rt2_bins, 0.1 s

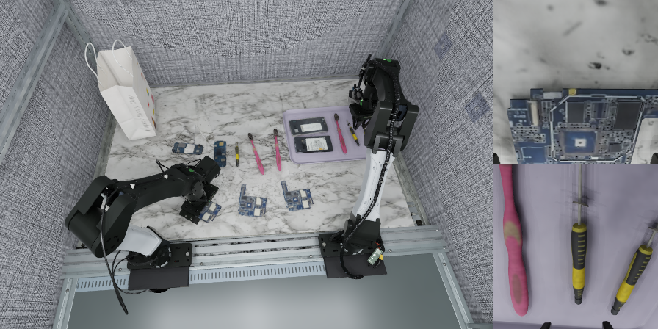R 422 -428 73, -15 -2 -99, 13 -99 0, 30. L 155 173 20, 2 -2 -100, 85 -52 3, 91. Camera -169 23 902, 48 -1 -88, -6 -100 -2

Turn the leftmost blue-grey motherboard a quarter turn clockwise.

0 128 128 128 128 128 128 171 127 129 127 129 129 128 3
